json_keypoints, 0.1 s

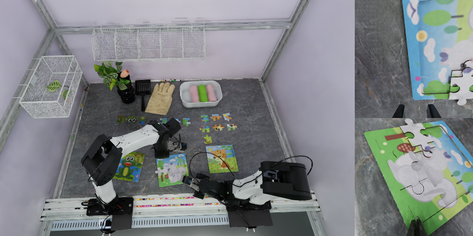R 98 -45 19, 43 67 -60, 90 -36 24, 0. L 226 73 58, 2 -1 -100, -100 -5 -2, 23. Camera -144 12 970, 53 -1 -85, -3 -100 0
{"right": {"points": [46.4, -125.9, 91.1, 88.8, -41.6, 16.3, 106.8, -48.8, 21.1]}, "left": {"points": [223.8, 74.0, 177.7, 204.2, 71.9, 57.4, 247.2, 73.9, 58.1]}}

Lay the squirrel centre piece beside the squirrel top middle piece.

{"right": {"points": [46.9, -126.2, 91.2, 88.6, -43.3, 14.5, 106.6, -50.4, 19.3]}, "left": {"points": [187.0, 65.4, 171.9, 167.8, 60.2, 51.6, 210.2, 64.5, 52.2]}}
